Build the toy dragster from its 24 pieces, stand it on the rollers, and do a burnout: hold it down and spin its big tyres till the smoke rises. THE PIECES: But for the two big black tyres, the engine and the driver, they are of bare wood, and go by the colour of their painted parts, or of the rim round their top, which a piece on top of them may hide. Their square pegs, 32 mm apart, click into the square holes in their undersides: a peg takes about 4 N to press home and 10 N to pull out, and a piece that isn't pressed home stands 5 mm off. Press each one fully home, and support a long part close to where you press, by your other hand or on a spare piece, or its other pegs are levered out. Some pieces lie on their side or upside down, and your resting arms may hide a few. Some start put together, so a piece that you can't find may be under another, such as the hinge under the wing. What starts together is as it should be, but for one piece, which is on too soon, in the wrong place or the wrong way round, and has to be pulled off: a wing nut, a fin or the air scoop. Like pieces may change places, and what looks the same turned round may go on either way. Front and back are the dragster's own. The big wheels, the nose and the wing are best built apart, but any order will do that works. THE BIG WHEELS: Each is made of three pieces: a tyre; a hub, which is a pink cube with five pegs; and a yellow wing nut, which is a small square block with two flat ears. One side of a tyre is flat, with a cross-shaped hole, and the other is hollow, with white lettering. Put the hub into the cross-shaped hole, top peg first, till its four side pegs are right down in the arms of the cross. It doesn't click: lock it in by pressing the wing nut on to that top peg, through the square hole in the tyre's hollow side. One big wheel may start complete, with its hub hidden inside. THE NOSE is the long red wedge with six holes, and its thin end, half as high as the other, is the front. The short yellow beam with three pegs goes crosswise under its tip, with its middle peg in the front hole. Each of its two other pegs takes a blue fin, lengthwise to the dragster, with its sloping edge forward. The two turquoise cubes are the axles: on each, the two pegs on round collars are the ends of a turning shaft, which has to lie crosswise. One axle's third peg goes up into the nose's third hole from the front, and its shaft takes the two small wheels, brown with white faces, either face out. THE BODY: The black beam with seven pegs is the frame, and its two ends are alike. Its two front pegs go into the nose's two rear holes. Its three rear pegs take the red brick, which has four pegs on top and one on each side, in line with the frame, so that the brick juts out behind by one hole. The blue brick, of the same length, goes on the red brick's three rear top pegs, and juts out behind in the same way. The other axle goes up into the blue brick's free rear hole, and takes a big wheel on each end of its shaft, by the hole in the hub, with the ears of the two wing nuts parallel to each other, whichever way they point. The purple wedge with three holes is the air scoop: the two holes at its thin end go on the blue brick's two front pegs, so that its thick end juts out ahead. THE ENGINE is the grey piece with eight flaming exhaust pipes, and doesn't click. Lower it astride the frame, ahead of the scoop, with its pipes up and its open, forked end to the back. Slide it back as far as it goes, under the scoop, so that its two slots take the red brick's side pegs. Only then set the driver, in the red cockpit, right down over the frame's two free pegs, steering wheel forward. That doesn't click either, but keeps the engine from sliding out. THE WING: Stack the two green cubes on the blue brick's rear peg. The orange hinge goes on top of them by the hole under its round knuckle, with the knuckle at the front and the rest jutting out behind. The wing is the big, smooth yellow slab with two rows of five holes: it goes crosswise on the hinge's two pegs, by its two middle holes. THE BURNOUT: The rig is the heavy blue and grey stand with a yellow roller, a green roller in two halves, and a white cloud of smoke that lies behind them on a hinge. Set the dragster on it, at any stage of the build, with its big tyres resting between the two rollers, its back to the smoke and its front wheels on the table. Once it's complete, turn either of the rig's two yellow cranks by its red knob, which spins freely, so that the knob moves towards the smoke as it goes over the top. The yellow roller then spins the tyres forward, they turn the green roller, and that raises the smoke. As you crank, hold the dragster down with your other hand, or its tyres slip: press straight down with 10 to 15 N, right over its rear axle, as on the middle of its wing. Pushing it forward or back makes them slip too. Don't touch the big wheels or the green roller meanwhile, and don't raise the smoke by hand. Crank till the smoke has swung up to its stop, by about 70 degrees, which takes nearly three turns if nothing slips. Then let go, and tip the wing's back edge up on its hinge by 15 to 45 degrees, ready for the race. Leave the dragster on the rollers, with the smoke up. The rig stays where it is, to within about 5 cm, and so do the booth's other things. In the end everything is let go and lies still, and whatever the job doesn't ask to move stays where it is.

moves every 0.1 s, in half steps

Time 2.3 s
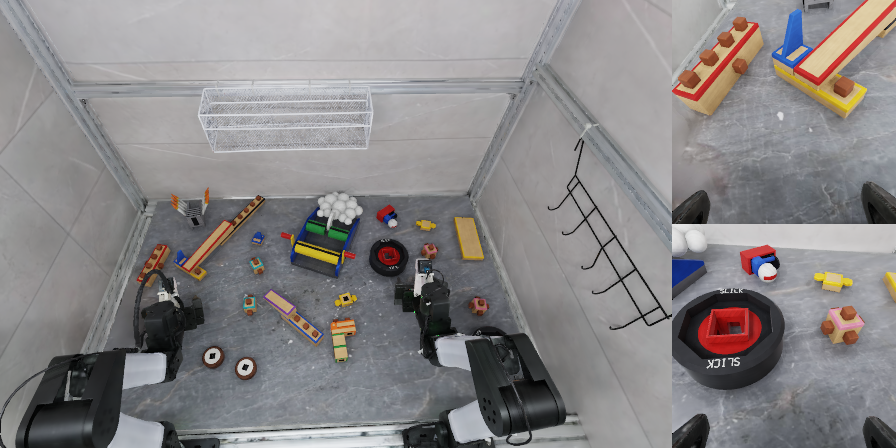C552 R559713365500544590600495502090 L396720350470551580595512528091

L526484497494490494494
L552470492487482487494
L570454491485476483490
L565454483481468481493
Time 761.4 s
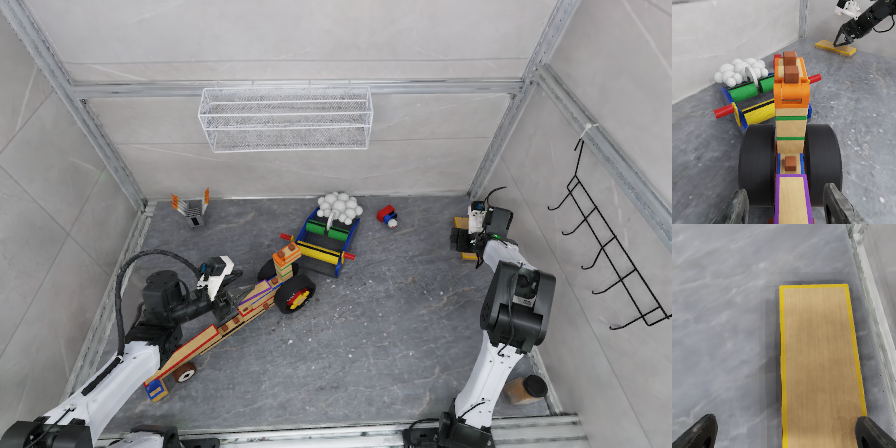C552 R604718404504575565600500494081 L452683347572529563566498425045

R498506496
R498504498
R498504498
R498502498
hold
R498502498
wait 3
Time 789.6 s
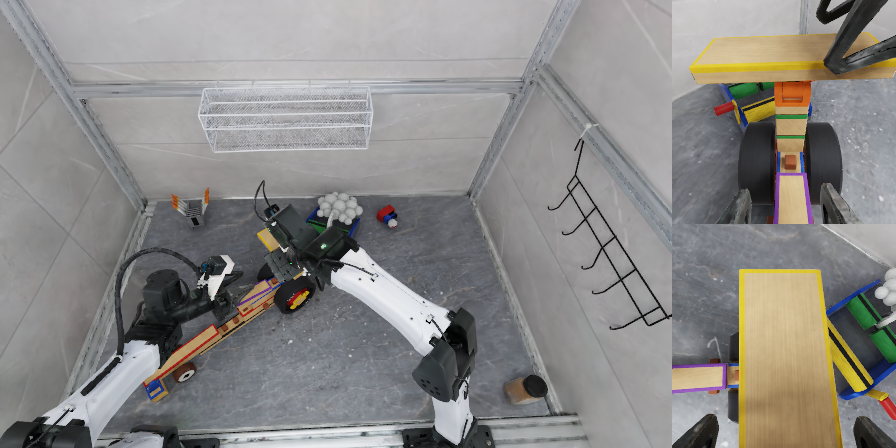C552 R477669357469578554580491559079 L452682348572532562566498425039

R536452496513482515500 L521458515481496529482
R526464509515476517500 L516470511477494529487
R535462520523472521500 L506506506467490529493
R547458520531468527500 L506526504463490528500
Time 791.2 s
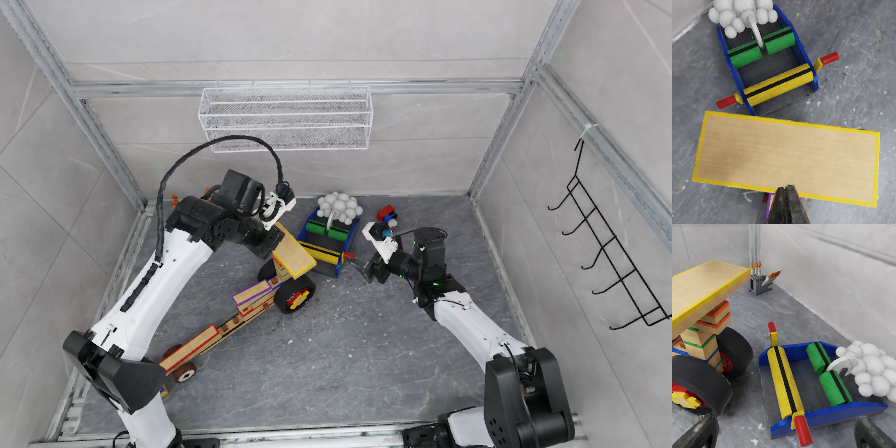C552 R516677366421527555554490583079 L471661361535584541576500435000

R532540499525470525500 L494520494479490519500
R532538497525472525500 L498524502483492515500
R528532495523472525500 L502528508485494513500
R518516491519478519500 L498530504487494511500
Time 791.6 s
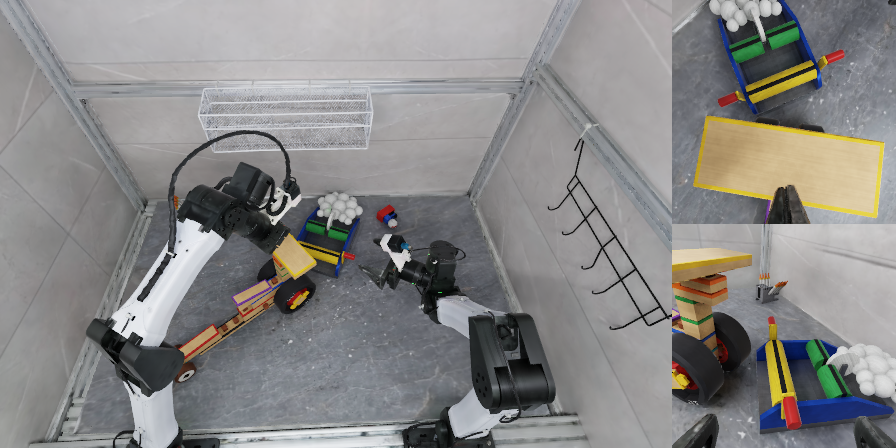C552 R523687368414514549548490587079 L472662363531587539577501437000

R517514489517480515500 L500528506488496509500
R515512487517482513500 L498526504490496510500
R512516491512484511500 L498520504492496508500
R514528491506488508500 L498524502492496508500
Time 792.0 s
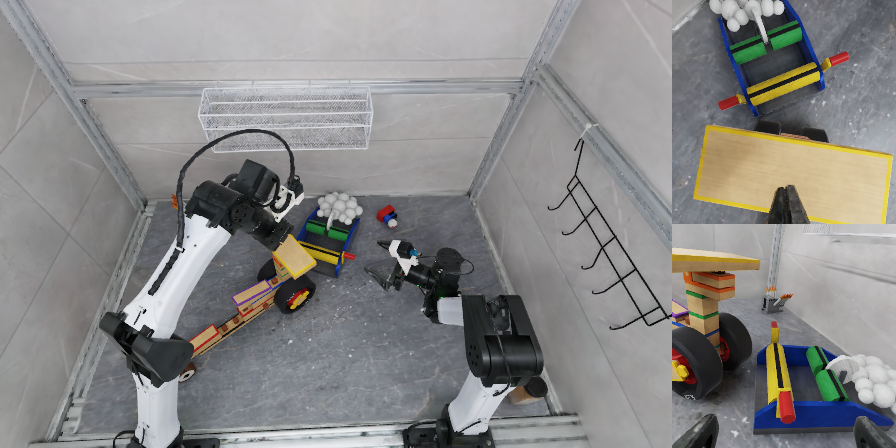C552 R526689368410505544543485589079 L473663365530588538578501437000

R512524491506488508500 L498524502492498508500
R510520490504490506500 L498522502492498506500
R512522493502492504500 L496520500492498506500
R510518494502492504500 L494520496492498506500
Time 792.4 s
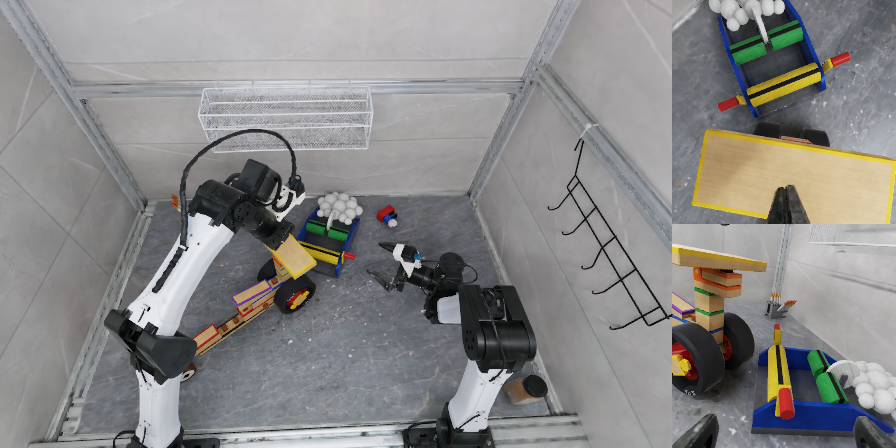C552 R527690368409500541540481590079 L473664366530588538578501437000

R512520499500494504500 L494518496494498506500
R512522503500494504500 L494518496494498506500
R508508504500498504500 L494518496494498506500
R504496508502502504500 L494518496494498506500
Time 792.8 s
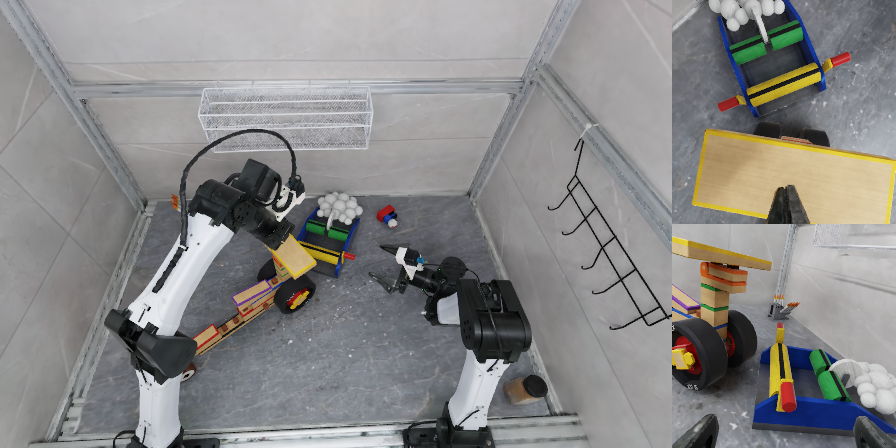C552 R528692368408498539539480590079 L473664366530588538578501437000

R500488510504506502500 L494518496494498506500
R500490510502506502500 L494518496494498506500
R502494510498506502500 L494518496494498506500
R504496508498506502500 L496516496494498506500
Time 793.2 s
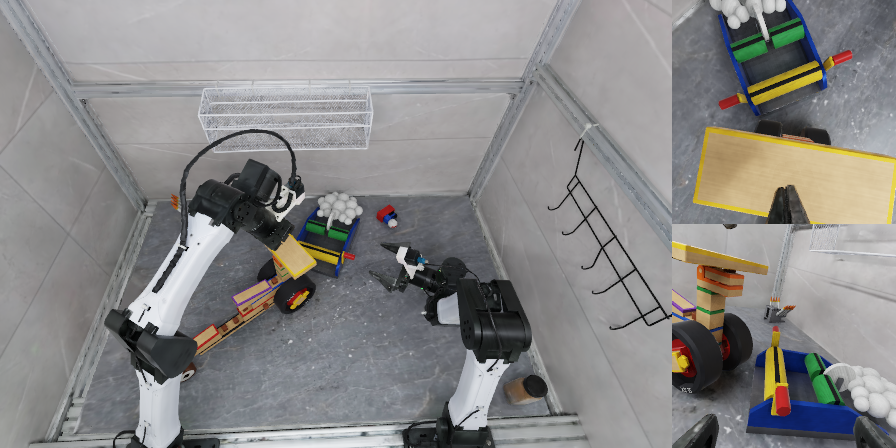C552 R529691368409497541540478589079 L473664366528588537578501438000

R504498508 L498516496494498504500
R502498506 L500510498
R502498506
R502498506
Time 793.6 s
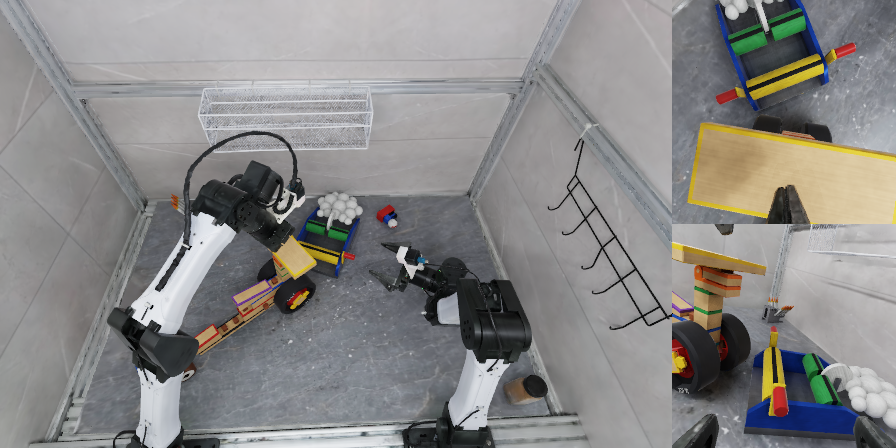C552 R529691369409496541541477588079 L473666365527590535578501438000

R502498506
R502500504
R502500504
R502500504
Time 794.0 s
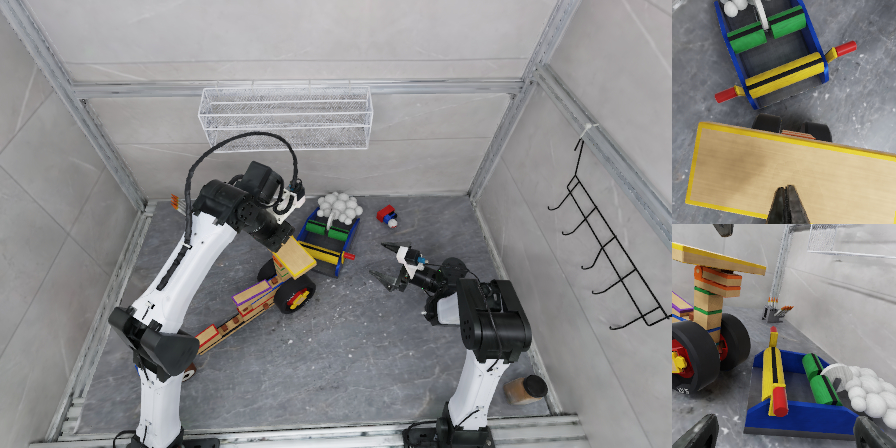C552 R529691369409496541541477588079 L473666365527590535579501438000

R502500504 L500494500
R502500504
R502500504
hold
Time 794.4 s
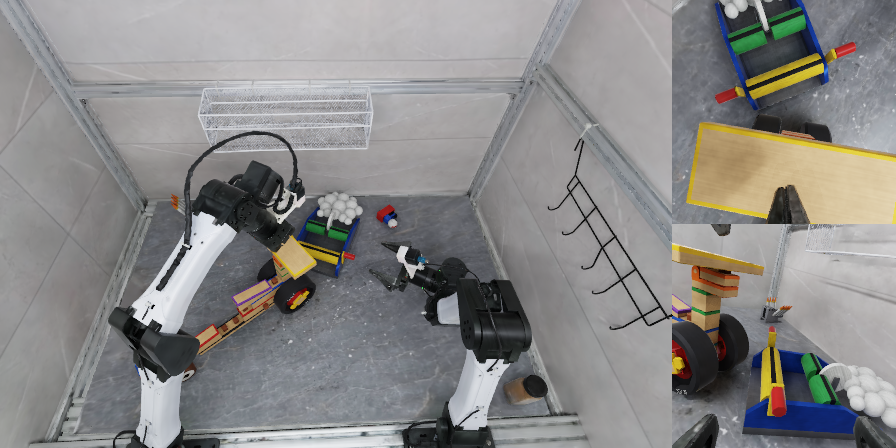C552 R529691369409496542542478588079 L473666365527590535579501438000

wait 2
L504510496498500502500
L506522494496500506500
L508532492494502506500
L508538492492500508500
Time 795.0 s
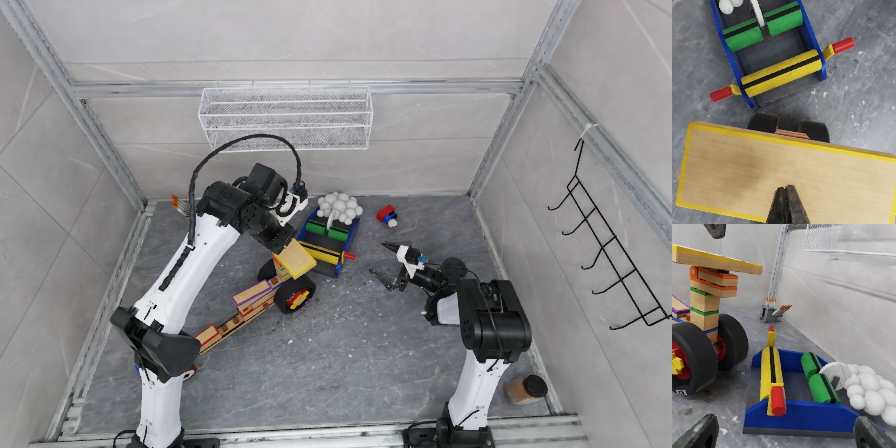C552 R529691369410496542542479588079 L474668364525591533578501438000

L504536498494500504500
L502528504
L498530502496500504500
L496518500496500504500
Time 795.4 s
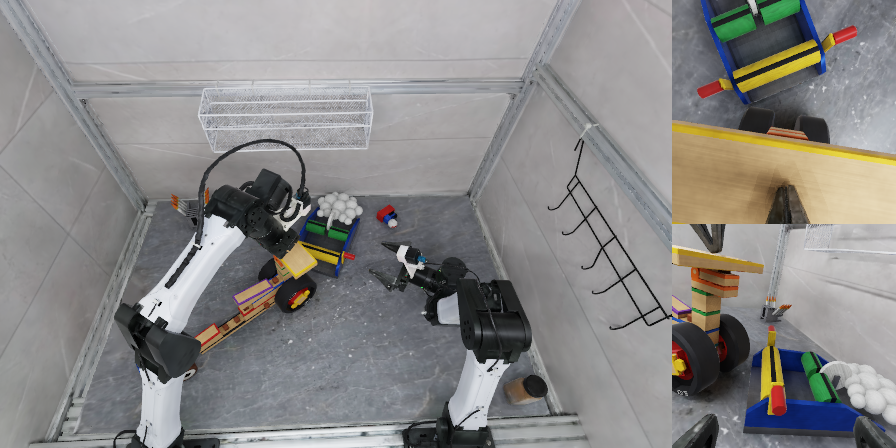C552 R529691369410496542542479588079 L475672364524592531578500437000

L490524492492498506500
L488530489490498508500
L488530489490498508500
L488530489490500508500
L488530489490500508500
L488530489490500508500
L488530489490500508500
L488530489490500508500
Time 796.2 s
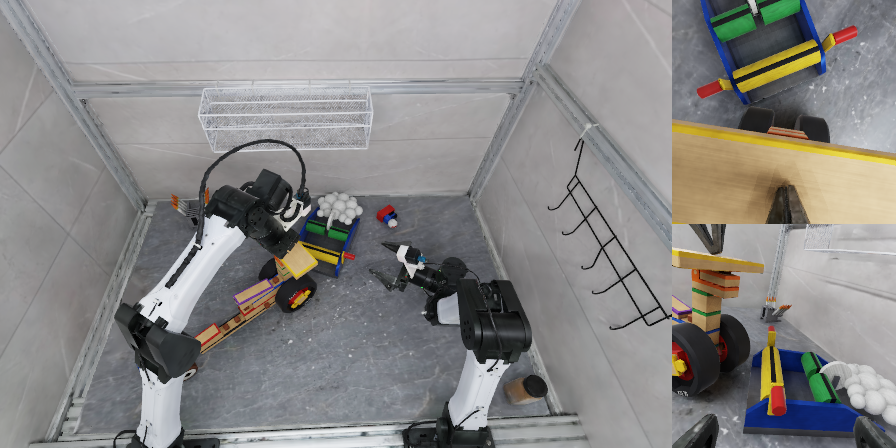C552 R529691369410496542542479588079 L475672364524592531578500437000

L488528489490500508500
L491526488490500508500
L489526487490500508500
L489526487490500508500
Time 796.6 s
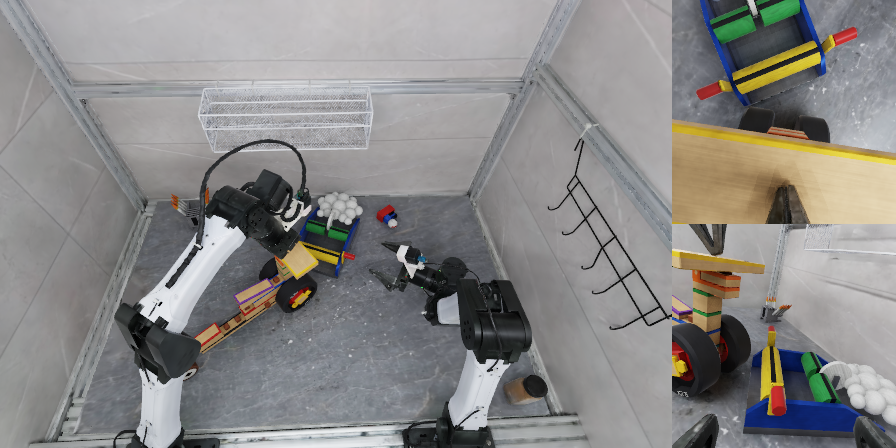C552 R529691369410496542542479588079 L475673364525592531578500437000

L483542479481500511500
L479558471475500517500
L478570465469500519500
L474578461465500522500
L474578463465498522500
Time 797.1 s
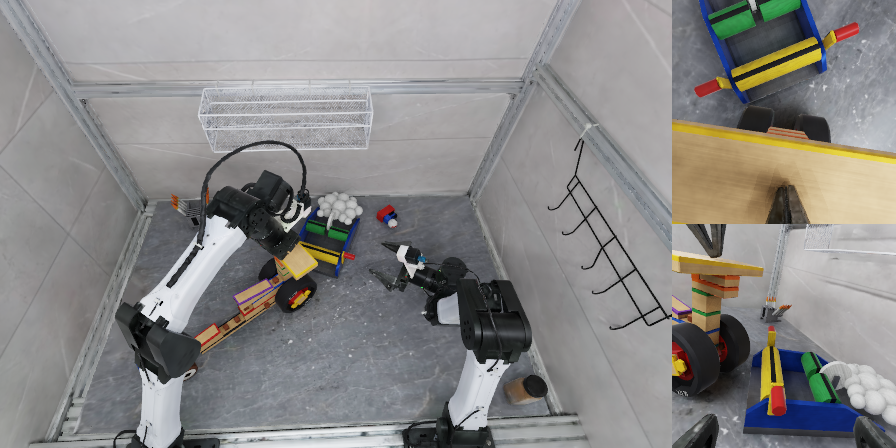C552 R529691369410496542542479588079 L475673363524592530578500437000

L474574463467500521500
L476574465467500521500
L476574465467500521500
L476574463467500521500
L476574465467500521500
L476574465467500521500
L476574465467500521500
L481556473475500515500
L489538483484500509500
L494518492492500506500
L498500498500500500500
L502486504506500496500
L504472508510500494500
L504470508510500492500
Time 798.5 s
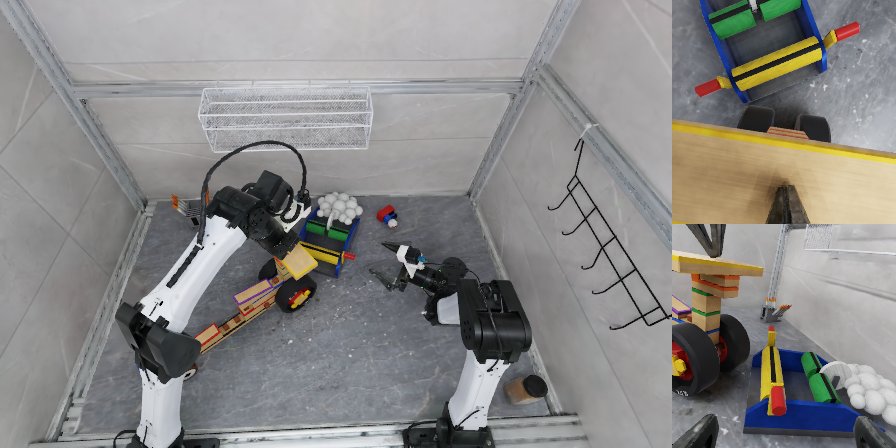C552 R529691369410496542542479588079 L475673364523592530578501437000

L504466508512500493500
L504466508512500493500
L506466508512500493500
L506466508512500493500
L506466508512500493500
L504468508510500492500
L502470508510500494500
L504470506510500494500
L504470506510500494500
L504470506510500494500
L502470508510500494500
L504470506510500494500
L504470506510500494500
L504470506510500494500
L502470508510500492500
L504470508510500492500
L504472506508500494500
L504472502508500494500
